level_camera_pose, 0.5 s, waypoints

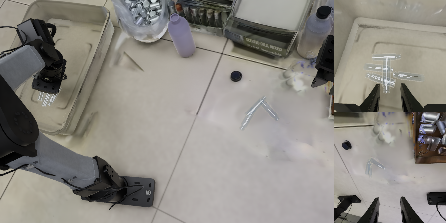R 162 538 214, -27 96 -4, 87 22 -43, 34. L -535 633 347, -62 78 10, 17 0 99, 34. Camera 696, -25 91 32, 97 26 0
R541634304473596496587522457034 L366658337438578510517500599034

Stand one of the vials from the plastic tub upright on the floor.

R514651310473592472569498427033 L367664336439578510517501598033
